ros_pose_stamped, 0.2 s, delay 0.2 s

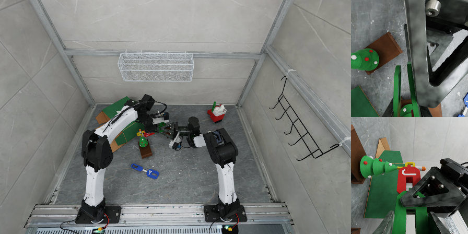R 393 11 147, 3 100 0, -1 0 100, 43. L 398 45 143, 9 -40 -91, -98 -22 0, 25. Camera -124 -42 876, 65 -2 -76, -1 -100 2
right_pose: {position: {x: 0.3925, y: 0.0106, z: 0.1466}, orientation: {x: 0.005, y: 0.707, z: 0.707, w: 0.014}}
right_gripper: {position: 0.0429}
left_pose: {position: {x: 0.3982, y: 0.0449, z: 0.1431}, orientation: {x: 0.763, y: -0.612, z: 0.162, w: 0.130}}
left_gripper: {position: 0.0255}

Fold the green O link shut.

right_pose: {position: {x: 0.3907, y: 0.0107, z: 0.1443}, orientation: {x: 0.004, y: 0.710, z: 0.704, w: 0.005}}
right_gripper: {position: 0.0623}
left_pose: {position: {x: 0.3972, y: 0.0448, z: 0.1450}, orientation: {x: 0.763, y: -0.612, z: 0.163, w: 0.131}}
left_gripper: {position: 0.0127}
